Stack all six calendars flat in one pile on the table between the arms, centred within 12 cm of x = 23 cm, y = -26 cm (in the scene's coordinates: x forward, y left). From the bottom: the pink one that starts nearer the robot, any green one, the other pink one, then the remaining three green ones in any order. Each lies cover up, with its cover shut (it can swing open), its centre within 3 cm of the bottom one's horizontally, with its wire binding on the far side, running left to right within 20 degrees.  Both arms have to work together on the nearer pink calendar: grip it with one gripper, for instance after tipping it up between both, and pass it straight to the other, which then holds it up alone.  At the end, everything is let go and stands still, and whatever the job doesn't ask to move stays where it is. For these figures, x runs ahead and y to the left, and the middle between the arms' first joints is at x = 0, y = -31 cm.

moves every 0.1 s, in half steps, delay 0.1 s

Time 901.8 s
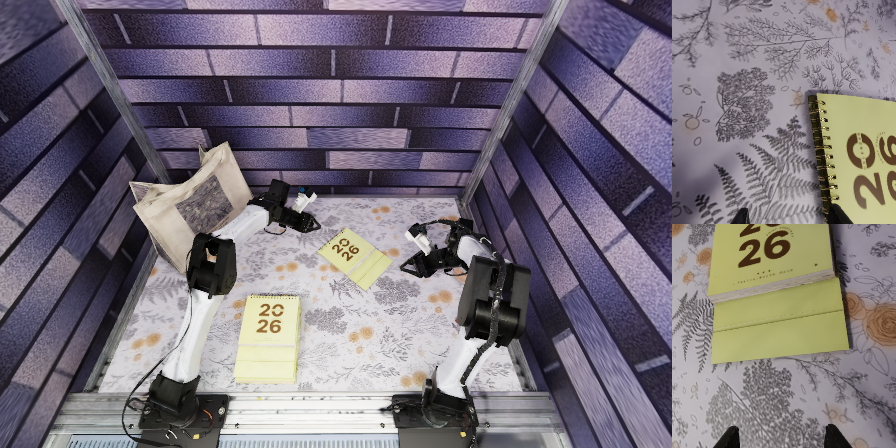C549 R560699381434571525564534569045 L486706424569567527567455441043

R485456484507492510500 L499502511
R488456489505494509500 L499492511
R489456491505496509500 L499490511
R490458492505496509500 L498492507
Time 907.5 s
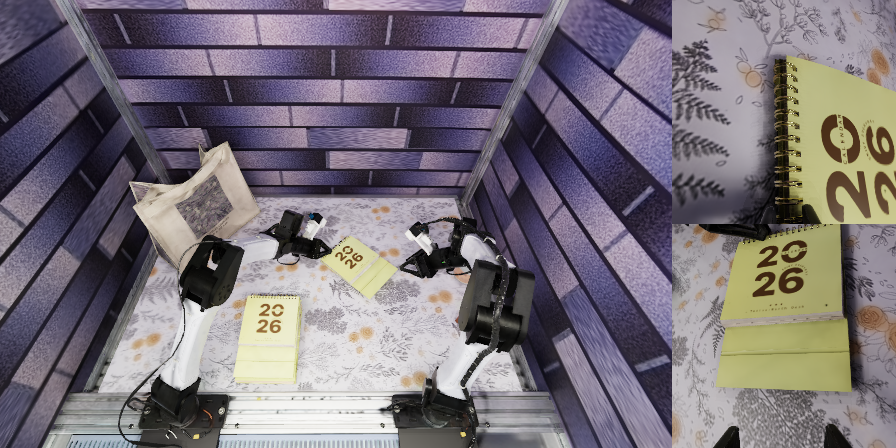C549 R559693378430568524559535573045 L498715403573563527566444451015

L505430520514498495490
L509434524519498494490
L510438529520498492490
L509450527519498494490
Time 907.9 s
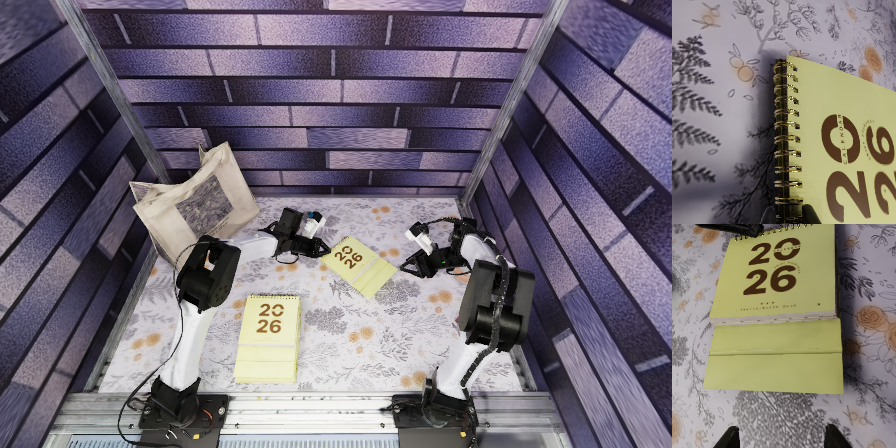C549 R559693378430568524559535573045 L498711402573564526567443452015

L506468524514498495490
L502486517510498496490
L501498510
L498504504
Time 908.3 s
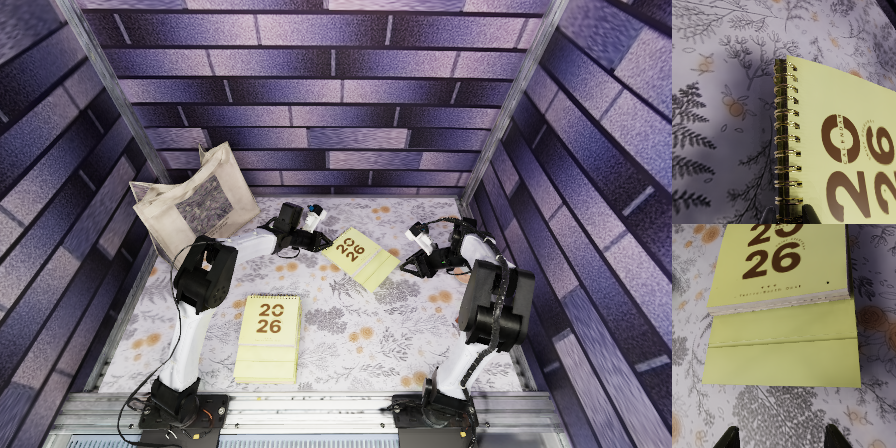C549 R559693378430568524559535573045 L499705405574560531566445448015

L499506501
L497508500
L497510497
L497510497
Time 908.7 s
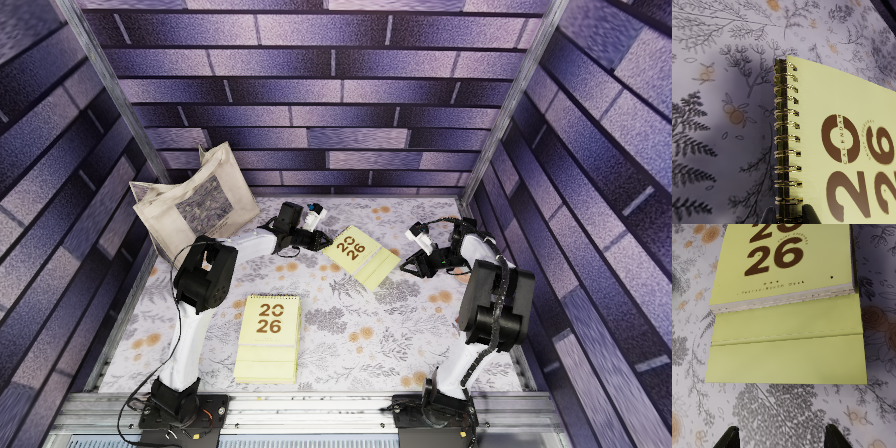C549 R559693378430568524559535573045 L500705406574559532565446448015

L499510496
L497510497
L497510497
L497510497
L488500484498506504490
L479492473500510506490
L452464444502524509490
L429432421505536509490
L411404405508546509490
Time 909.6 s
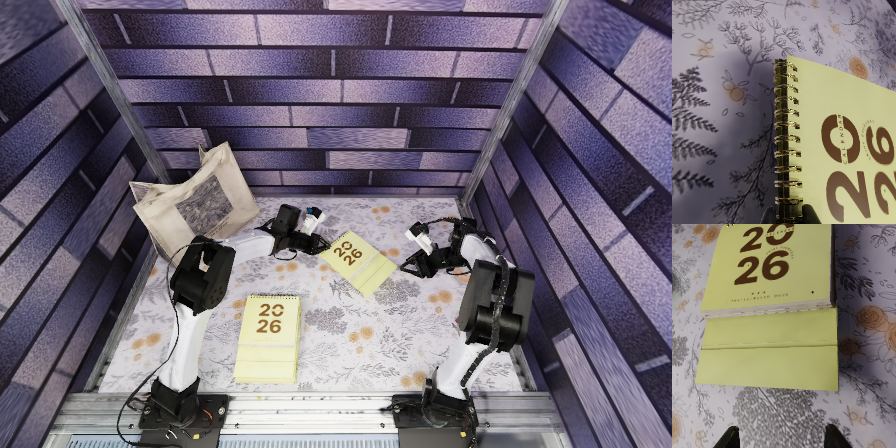C549 R559693378430568524559535573044 L496705401573562528565448445015

L408398392508554509490
L403428369504562507490
L397464348497568508490
L389496330488574505490
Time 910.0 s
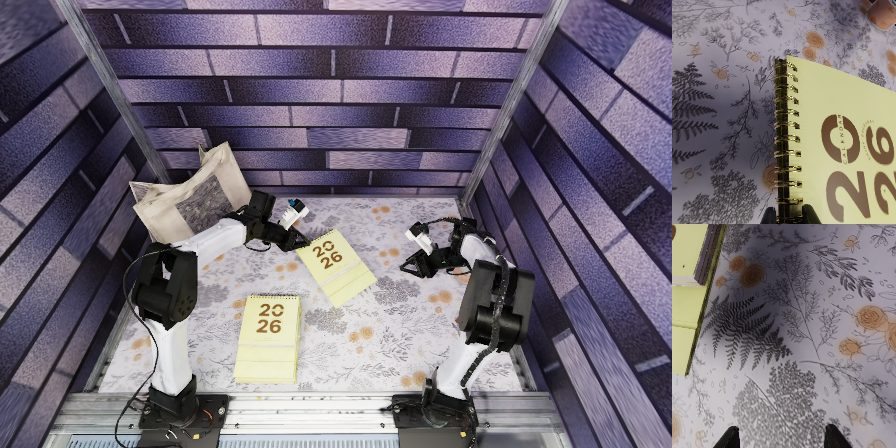C549 R559693378430568524559535573044 L480688391575564519555458428015

L384508322486576502490
L388506320485576498490
L396496319483574494490
L425502346482562489490
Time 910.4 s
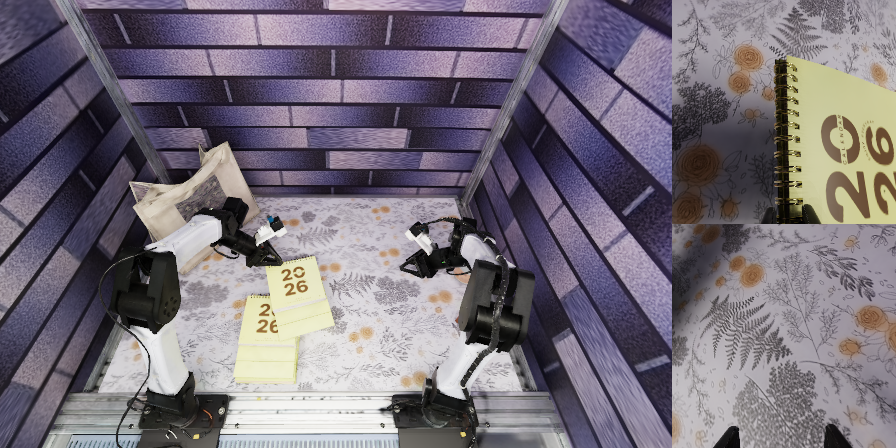C549 R559693378430568524559535573044 L460690375572569497533462413015

L451514372481548488490
L476522405482530489490
L491526430482518492490
L495522453482510495490
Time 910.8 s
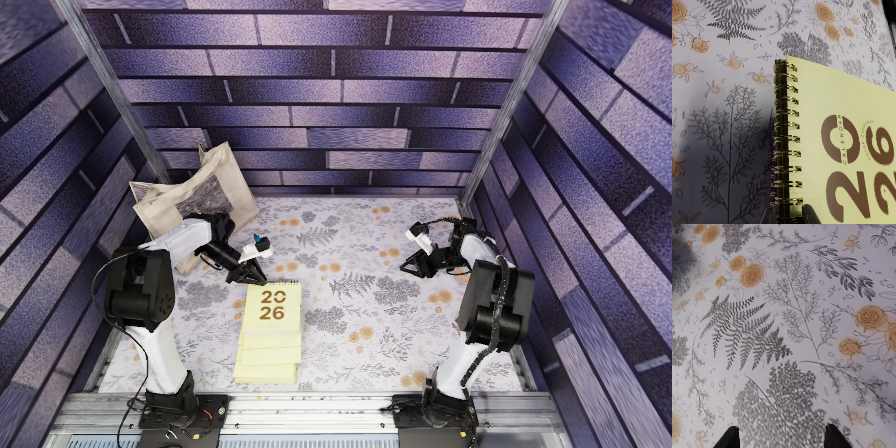C549 R559693378430568524559535573044 L452693362571567481513460409015

L496520466483508496490
L496516471485506498490
L494516470485506498490
L494516470483504499490
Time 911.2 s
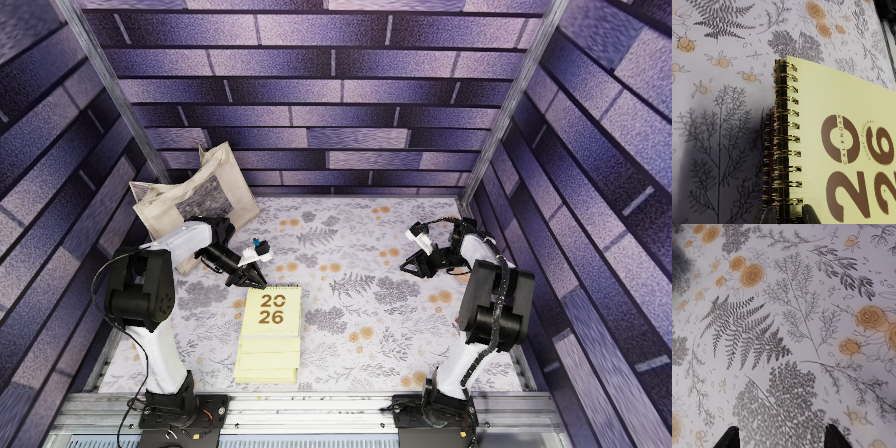C549 R559693378430568523559535573044 L453694360572566479510460409015

L494516470483504499490
L494516470482504501490
L494514473483504502490
L494514473483504502490
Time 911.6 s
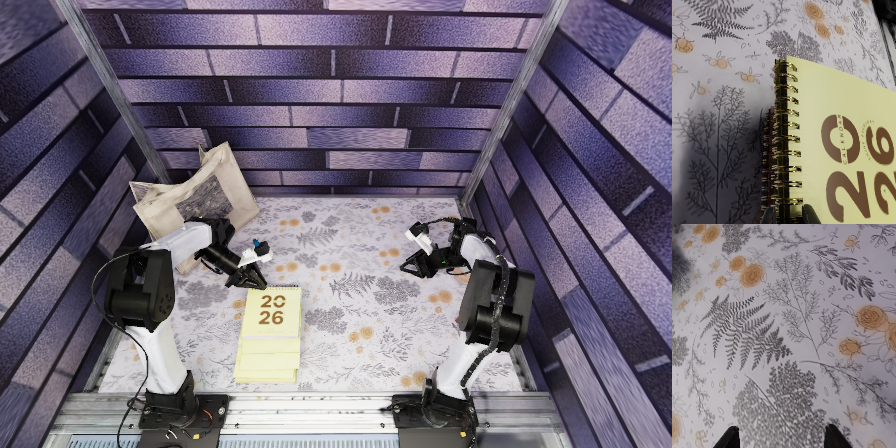C549 R559693378430568523559535573044 L453694360573565479510460409015

L494510476486504502490
L495504480490502501490
L496500487493502501490
L498498491493500501490
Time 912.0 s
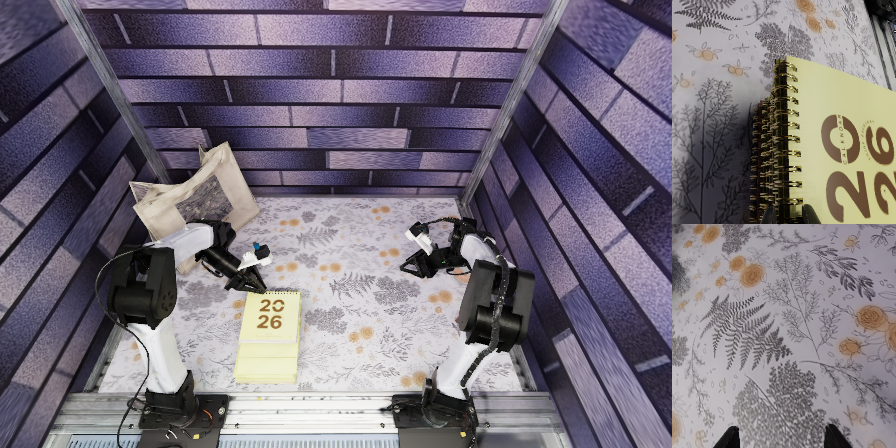C549 R559693378430568523559535573044 L452696358572564475508456410015

L499498496494498503490
L500496497
L500496500
L500496500
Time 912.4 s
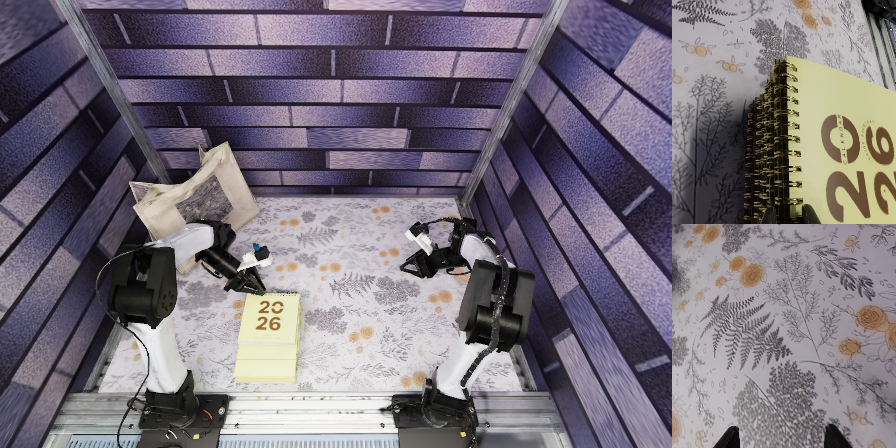C549 R559693378430568523559535573044 L452696357572564473507455411015

L500496500
L501496501
L501496501
L501496501
L501496501
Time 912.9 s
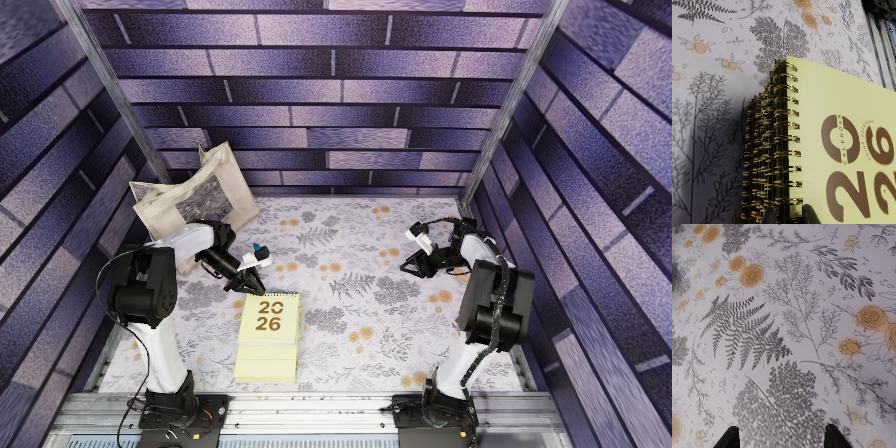C549 R559693378430568523559535573044 L452696357571564473508454412015

L501496501
L503494503501500499514
L503492503501500499508
L501488504503500497518
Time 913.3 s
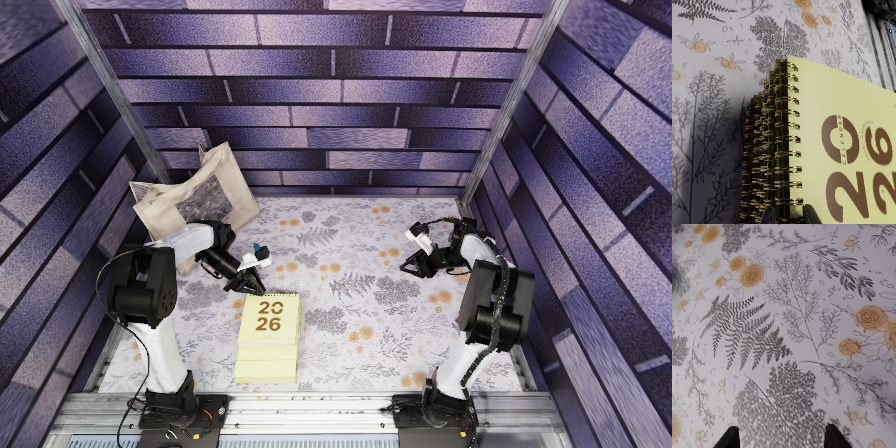C549 R559693378430568523559535573044 L452696356571564472509453412020

L501484510506502497510
L502472517507502496515
L502462520507502496509
L502454523509500495500
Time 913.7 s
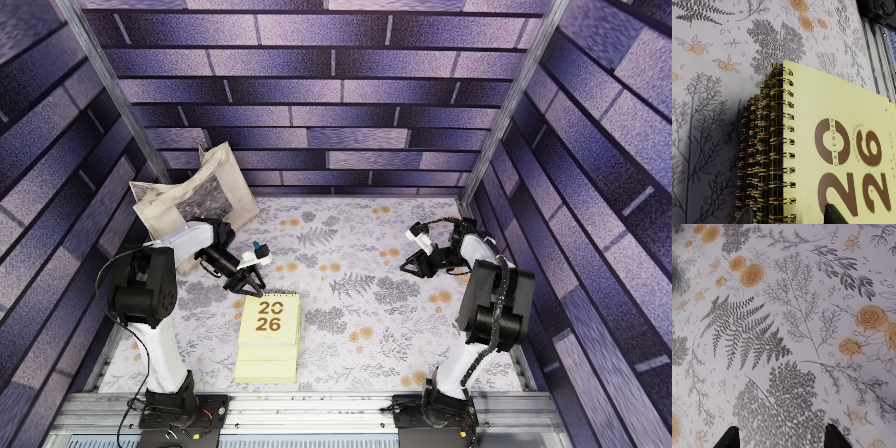C549 R559693378430568523559535573044 L452694357571564472509452413041

L502450523510500493500
L463448509508476500511
L427446496507452505511
L384448479510424508520
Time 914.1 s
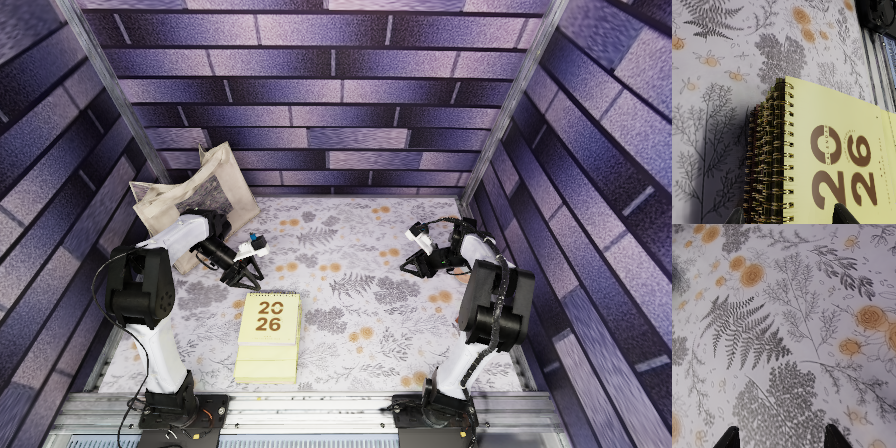C549 R559693378430568523559535573044 L449687358572565477515453413050

L367458475515410511515
L361472478515406513522
L359480485515406516515
L370488491513416515517
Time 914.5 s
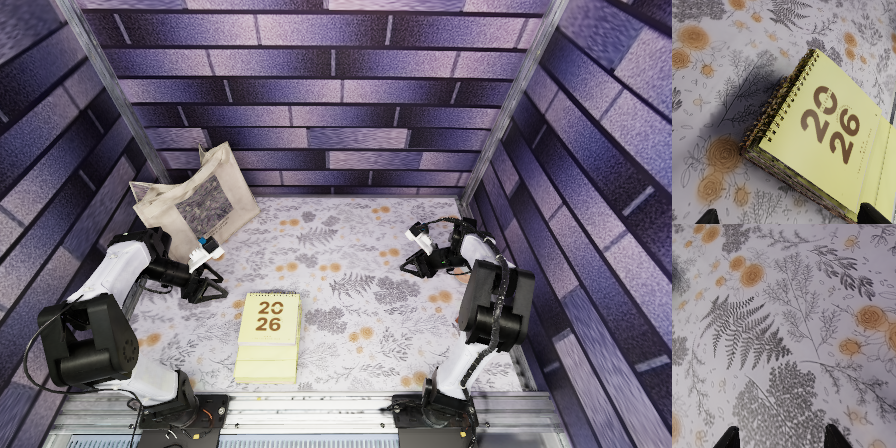C549 R559693378430568523559535573044 L427678350571569516557457430078

L383492490512426516510
L414496497509448513509
L438500503508464512500
L464504508508482509500
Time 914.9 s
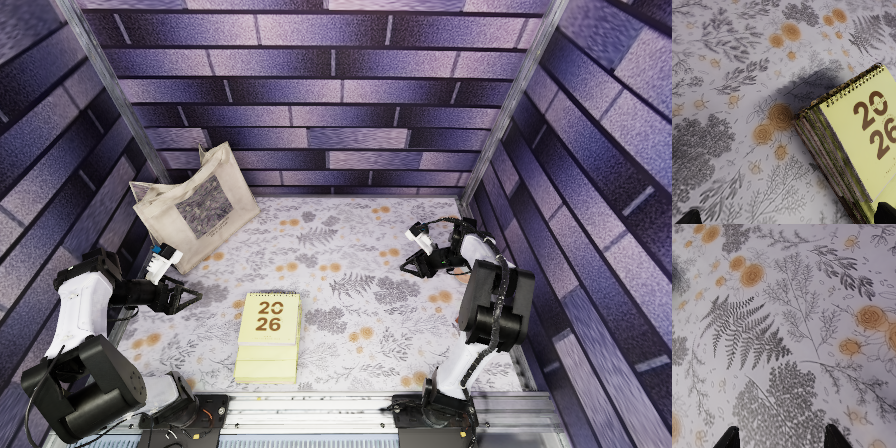C549 R559693378430568523559535573044 L411676345555571543582461458094

L480506510508494509500
L485506513509498510500
L487504515509500510500
L488504514509500510500
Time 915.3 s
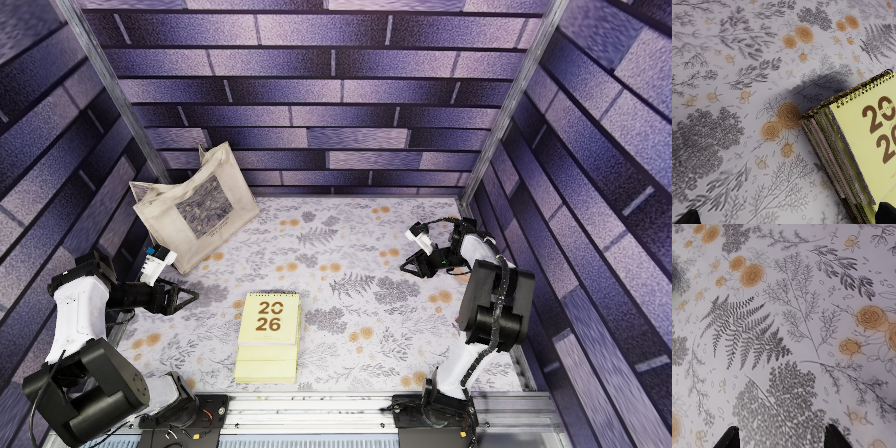C549 R559693378430568523559535573044 L409676344553572545584461463094

L488504514509502510500
L489504512508502509500
L492502510507502507500
L496502504
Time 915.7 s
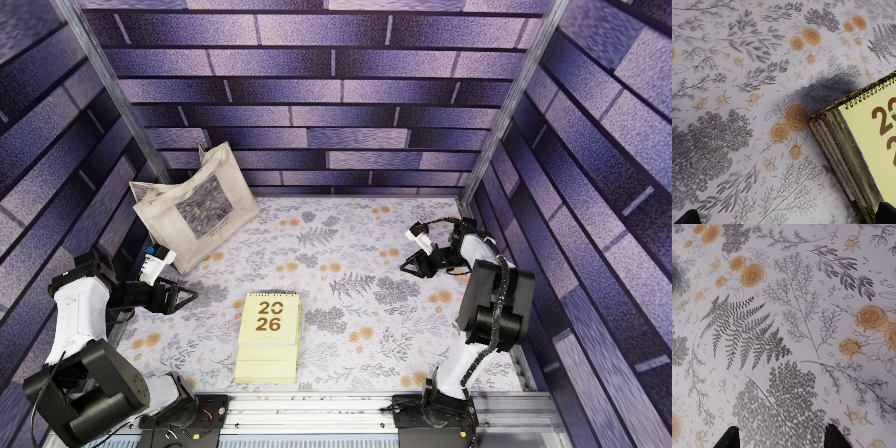C549 R559693378430568523559535573044 L408676346551572548586464463094

hold
hold
hold
hold
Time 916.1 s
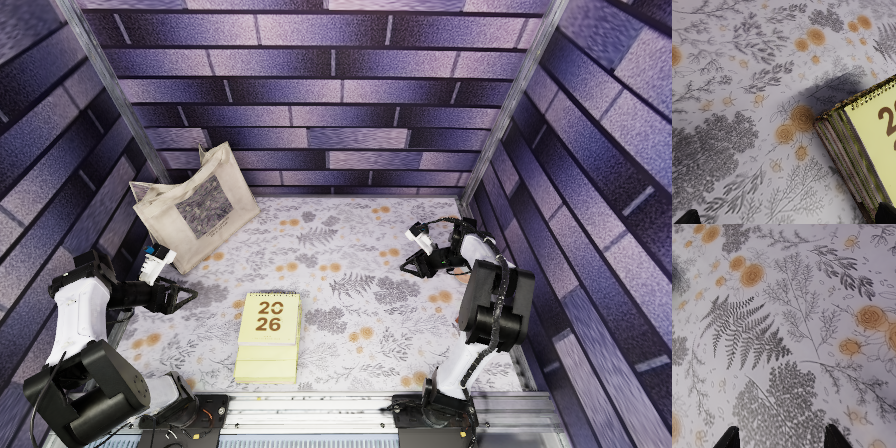C549 R559693378430568523559535573044 L407676346550572549586466462094

hold
hold
hold
hold
hold
